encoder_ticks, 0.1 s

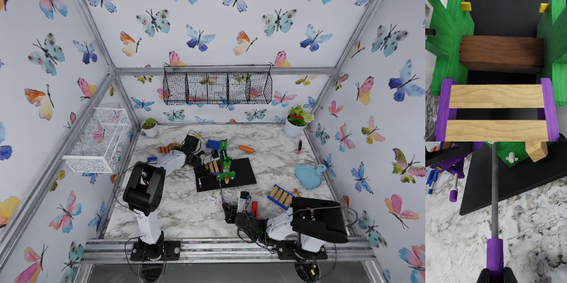R joints 75 99 19 50 34 64, 177 7 42, 72 56 -42, 18 -73 -66, 13. L joints -20 107 70 -28 30 51, 365 85 72, 17 -59 -79, -97 -22 -5, 83. Camera -117 68 881, 63 0 -78, -1 -100 0
2903,3174,2266,2613,2431,2779,13,1816,3263,2846,1726,2388,2625,83

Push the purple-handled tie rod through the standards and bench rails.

2855,3184,2290,2646,2448,2770,0,1808,3265,2841,1705,2401,2625,42
